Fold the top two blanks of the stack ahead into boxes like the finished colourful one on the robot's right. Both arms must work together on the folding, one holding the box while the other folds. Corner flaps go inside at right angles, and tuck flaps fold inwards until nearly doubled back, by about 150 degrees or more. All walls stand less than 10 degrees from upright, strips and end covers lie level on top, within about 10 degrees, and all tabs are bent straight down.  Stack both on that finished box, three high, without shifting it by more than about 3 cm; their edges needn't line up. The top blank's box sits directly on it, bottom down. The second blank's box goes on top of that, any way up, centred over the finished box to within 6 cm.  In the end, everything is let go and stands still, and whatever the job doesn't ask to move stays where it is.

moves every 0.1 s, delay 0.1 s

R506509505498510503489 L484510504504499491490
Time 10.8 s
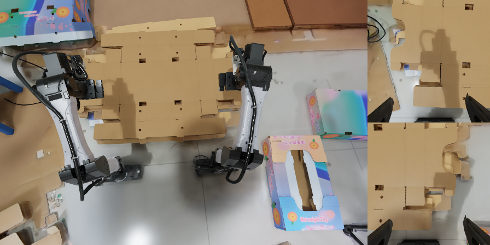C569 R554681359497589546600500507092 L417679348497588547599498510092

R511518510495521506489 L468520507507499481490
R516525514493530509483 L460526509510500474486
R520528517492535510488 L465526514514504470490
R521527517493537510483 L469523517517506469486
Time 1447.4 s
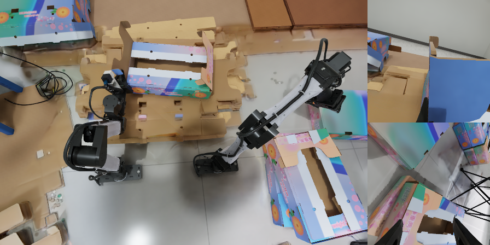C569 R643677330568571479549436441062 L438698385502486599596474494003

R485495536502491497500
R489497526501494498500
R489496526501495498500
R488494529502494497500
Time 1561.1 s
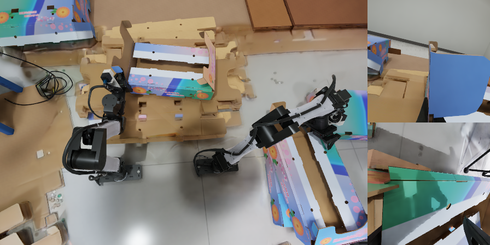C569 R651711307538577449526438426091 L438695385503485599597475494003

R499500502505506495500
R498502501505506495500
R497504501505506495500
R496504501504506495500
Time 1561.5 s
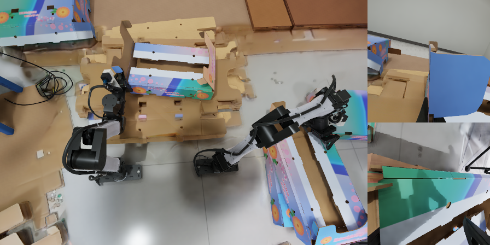C569 R651712307538577449520440423091 L438695385503485599597475494003

R496500501504505496500
R497497501503503497500
R498495501503502497500
R498495501502501497500
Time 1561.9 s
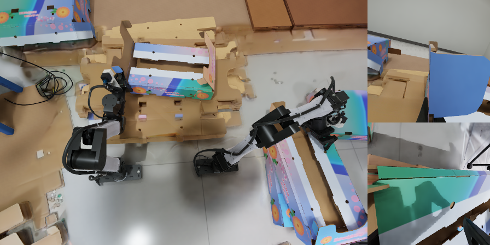C569 R651714307537578449516440421091 L438695385503485599597475494003

R497496501502501498500
R497496501502501498500
R498495501
R498494501
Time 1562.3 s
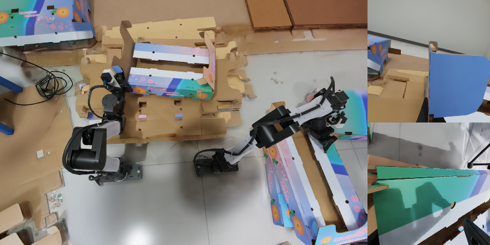C569 R651714307537578449515441421091 L438695385503485599597475494003

R498495501
R499497501
hold
hold
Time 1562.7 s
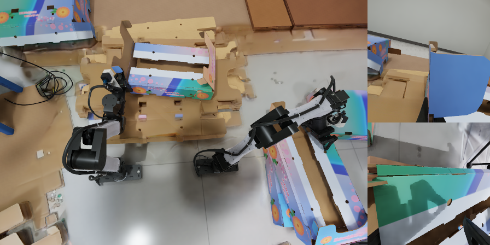C569 R650712307538577450514441420091 L438695385503485599597475494003

hold
R500503502502503498500
R500505504503507496500
R497499507503506497500
R495492509502505498500
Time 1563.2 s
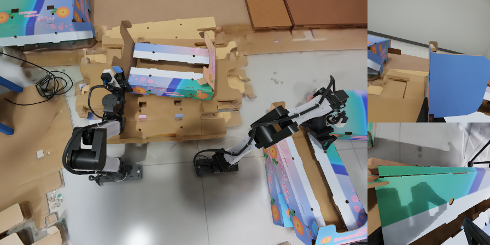C569 R650713308539578450510443419091 L438695385503485599597475494003

R494486510501503499500
R497481513501502497500
R497482513
R497483512
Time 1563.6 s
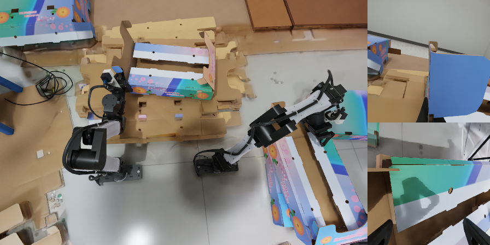C569 R646708311537578450509444418091 L438695385503485599597475494003

R498480506
R499478500500501499500
R502474492502500499494
R504470486504500498494
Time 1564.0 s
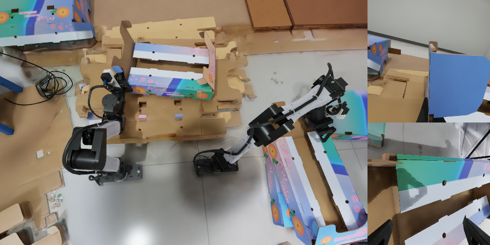C569 R644701313538578451508444417090 L438695385503485599597475494003

R515481482509498498475
R525490477513498498478
R531497475516495498469
R531501476516492499479
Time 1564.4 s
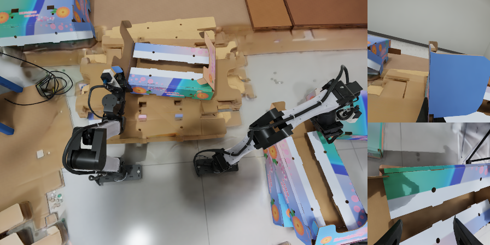C569 R649697307541582459504453412059 L438695385503485599597475494003

R527503473517489501469
R521505469517488503479
R524507467520487503477
R529506469524486502486
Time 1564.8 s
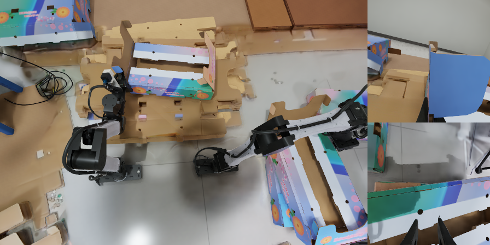C569 R659697296544587476506471405020 L438695385503485599597475494003

R538506473525485499484
R545511477525485497490
R543531491518487499500
R539545501512489501500
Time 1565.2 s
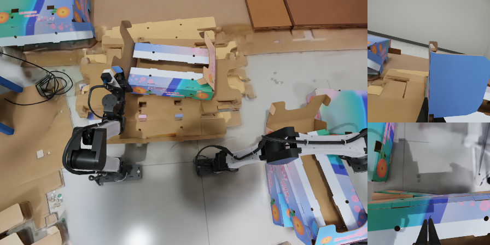C569 R670698282548588499511492401000 L438695385503485599597475494003

R528544508506493502500
R520541510503495503500
R508531507502497504500
R500526505501497504500
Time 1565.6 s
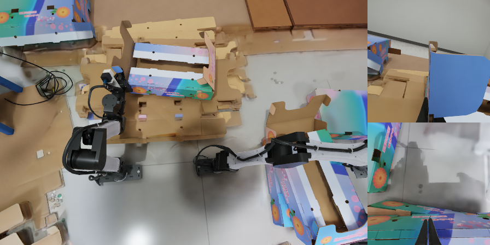C569 R678707283549587506516498401000 L438695385503485599597475494003

R497524502501498504500
R494519501501498503500
R494508500
R493500500
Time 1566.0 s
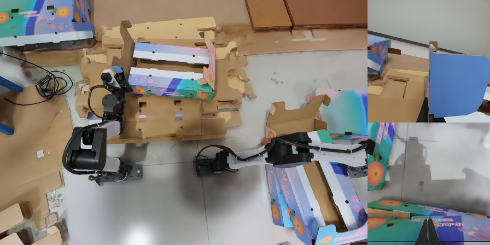C569 R677714283546589507516499401000 L438695385503485599597475494003

R492499499
R492499498
R492499498
R492499499
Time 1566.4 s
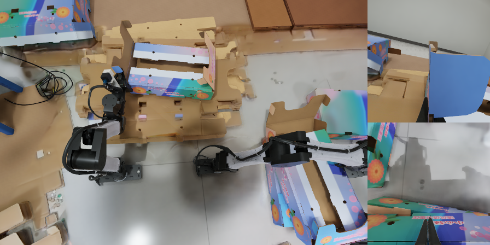C569 R675714283546589507517499401000 L438695385503485599597475494003

R492499499
R492499499
R494500499
R497499498
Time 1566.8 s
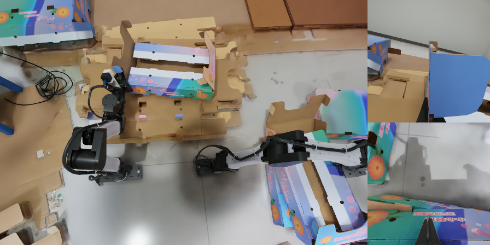C569 R673714284546589507517499401000 L438695385503485599597475494003

R499499498
R499499498
R503498499
R506496499
R510495499
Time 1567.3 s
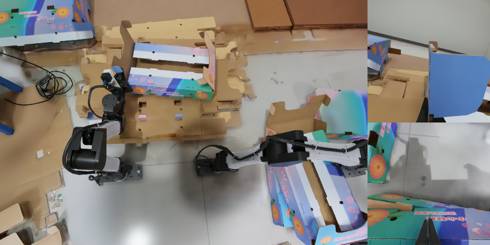C569 R672714284546589508518499402000 L438695385503485599597475494003

R515494500
R513501500
R509510500501499503500
R505512499501499504500
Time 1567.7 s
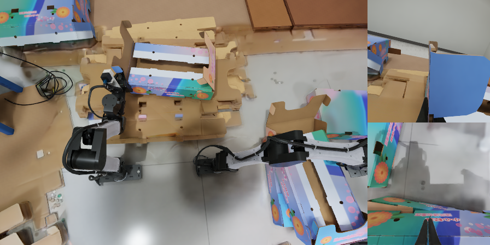C569 R675709284548587508518499402000 L438695385503485599597475494003

R506510499
R506509500
R506509500
R504509500
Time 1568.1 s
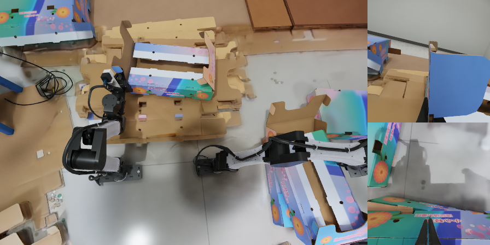C569 R675710284547588508518499402000 L438695385503485599597475494003

R502505500
hold
hold
hold
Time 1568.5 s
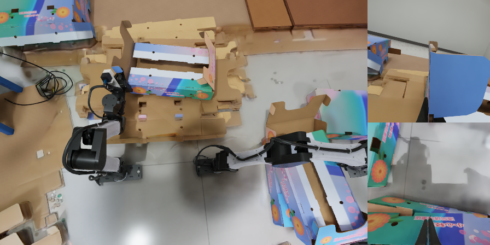C569 R676712284545589509519500402000 L438695385503485599597475494003

hold
hold
R497492497500500499500
R493484496501499499500
R485469496
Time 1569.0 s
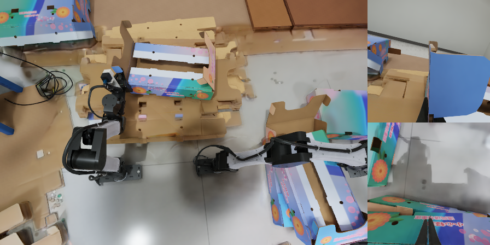C569 R675712284545589509519501402000 L438695385503485599597475494003

R479456497500500497500
R475454507495502495516
R472452516490503493516
R474459515490504494512
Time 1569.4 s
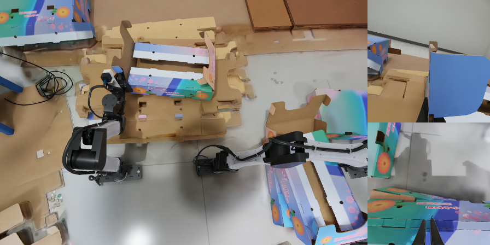C569 R670705283543590508519500402010 L438695385503485599597475494003

R470474522487506497520
R468488521484510500520
R474495513486510501510
R474496513485511500520
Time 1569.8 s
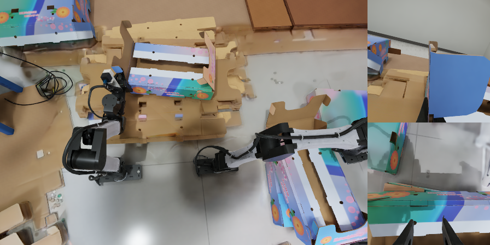C569 R662697293545589498519488402035 L438695385503485599597475494003

R472498514483513500520
R475498510485512500509
R474495513485512498518
R470494512484514498518
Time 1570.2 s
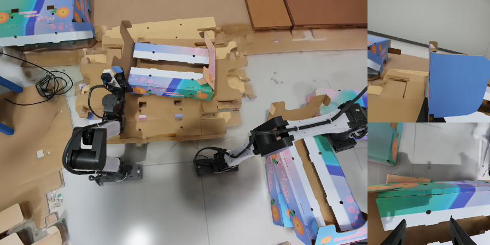C569 R655699301541590483514475404059 L438695385503485599597475494003

R472493509485514497509
R472491512484512494517
R470491510483512492517
R472491508484511492508
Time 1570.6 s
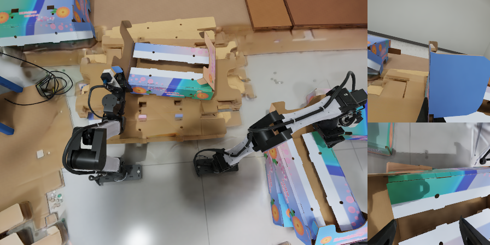C569 R647700308536587467509461408085 L438695385503485599597475494003

R483498504488509492500
R492504499491508492500
R495511497493506495500
R498511500494504495500
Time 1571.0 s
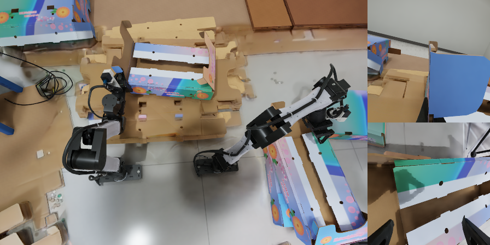C569 R641702312536582455503451413089 L438695385503485599597475494003

R499508500495503496500
R500508499495503496500
R502509499496503496500
R502511499496502497500
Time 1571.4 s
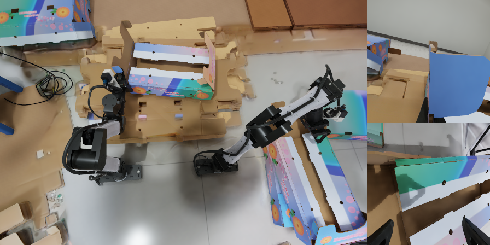C569 R641704313537580454500450413089 L438695385503485599597475494003

R502511500496502498500
R502512500495501498500
R502511500495501498500
R501508499495501498500
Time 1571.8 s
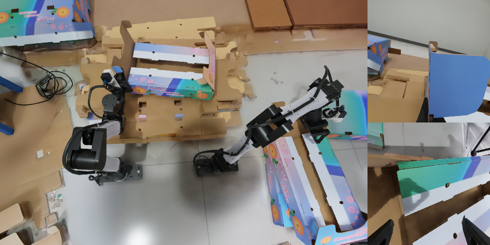C569 R642706313537580453499450414089 L438695385503485599597475494003

R500505498496502498500
R500504498496501498500
R500504498496501498500
R499504498496501498500
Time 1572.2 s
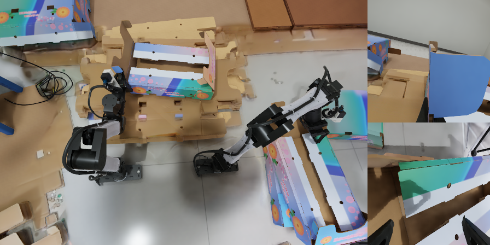C569 R642707314537580452499449414089 L438695385503485599597475494003

R499503498497501498500
hold
hold
hold
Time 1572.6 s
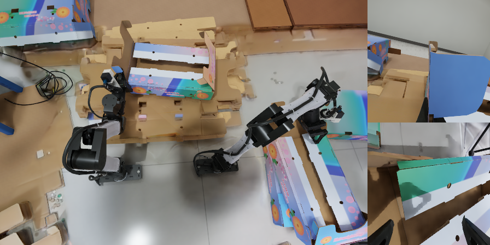C569 R642709313538578450498446416089 L438695385503485599597475494003

hold
hold
R503504496
R505509493
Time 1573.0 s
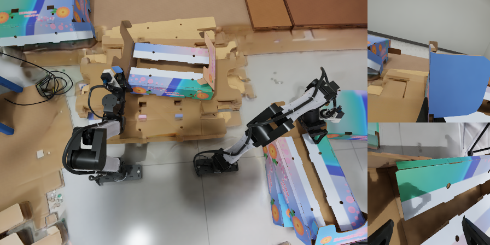C569 R642709313538577449497446416089 L438695385503485599597475494003

R506512488
R506512486
R507511483
R507510484
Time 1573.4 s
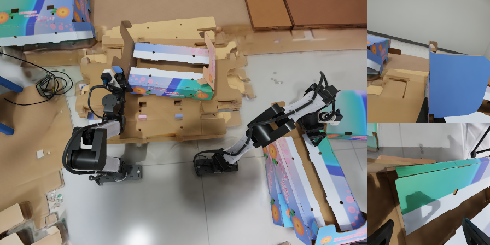C569 R645714312539577450496447416089 L438695385503485599597475494003

R507510484
R506511485
R503505486
R500498487500498503500
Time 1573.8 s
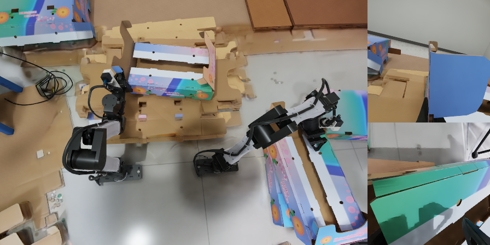C569 R648719307539577449496446416089 L438695385503485599597475494003

R500492492500497503500
R501489495500495503500
R501487497500494503500
R502484498500494503500
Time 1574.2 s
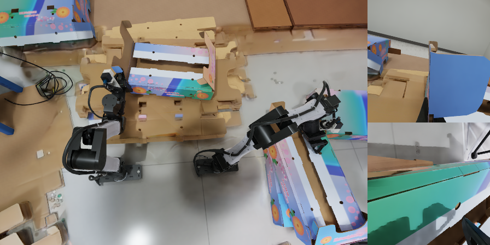C569 R648720306538577448500444417089 L438695385503485599597475494003

R503482498500494503500
R505480499500494502500
R505481499500494502500
R505483499500494503500
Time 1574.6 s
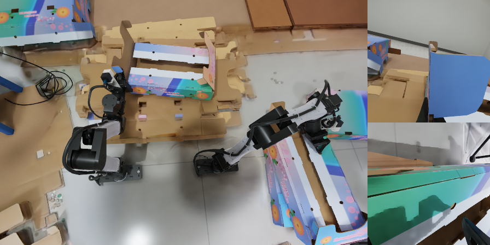C569 R648717305538577448507442419089 L438695385503485599597475494003

R506484499500494503500
R507484499500494503500
R507486499499494503500
R507487499499495504500
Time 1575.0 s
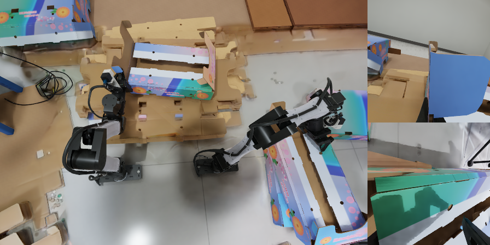C569 R649714306539577449513441420089 L438695385503485599597475494003

R507489499498495504500
R508490499498494504500
R507491498498494504500
R507490498498494504500
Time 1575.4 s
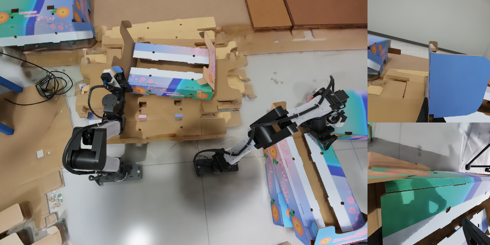C569 R650711307539577449519440423089 L438695385503485599597475494003

R508490498498494504500
R508490498498494504500
R508490498498494505500
R508491498498494505500
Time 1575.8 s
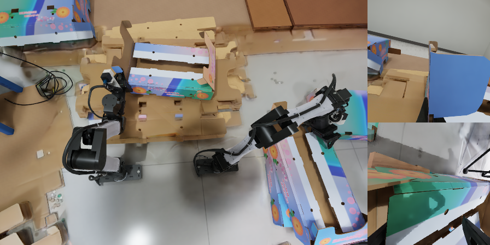C569 R651709307539577450526438426089 L438695385503485599597475494003

R509491499498494504500
R508491498498494504500
R506493498499496504500
R505495497499498503500
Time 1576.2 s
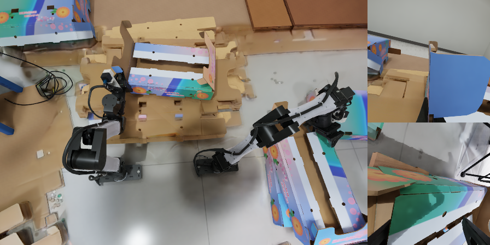C569 R652707308539577450532437429089 L438695385503485599597475494003

R504496497
R504497496
R503498496501501500500
R502500497502502498500
